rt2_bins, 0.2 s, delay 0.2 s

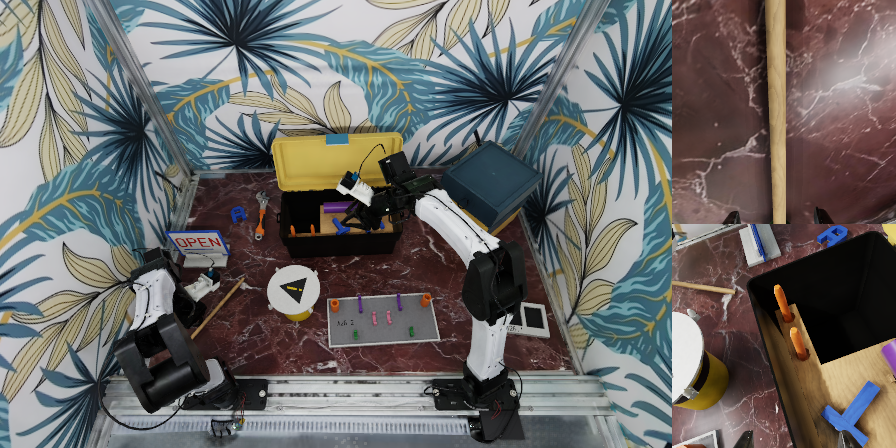R 389 0 213, 9 78 -62, 95 -25 -18, 40. L 170 404 71, -3 1 -100, -54 -84 1, 33. Camera -146 11 974, 56 2 -83, 0 -100 -2

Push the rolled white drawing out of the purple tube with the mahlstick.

0 156 126 117 111 103 143 148 128 128 128 128 128 128 163
